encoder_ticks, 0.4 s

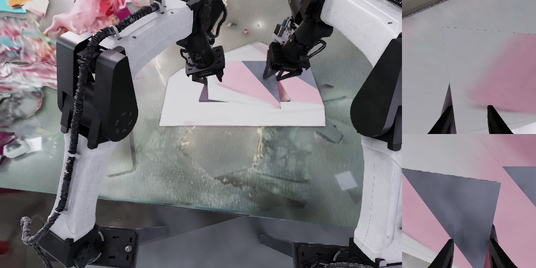R joints 10 143 126 -72 -16 5, 472 -147 36, -3 27 -96, 9 -96 -28, 40. L joints -25 144 127 -65 13 -32, 454 25 35, 3 -27 -96, 10 -96 27, 40. Camera 71 9 556, 37 7 -93, 7 -100 -5
2164,3679,3486,1230,1868,2105,40,1765,3685,3491,1312,2199,1687,40

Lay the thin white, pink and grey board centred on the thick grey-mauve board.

2142,3670,3498,1209,1891,2085,60,1782,3649,3448,1304,2177,1703,60
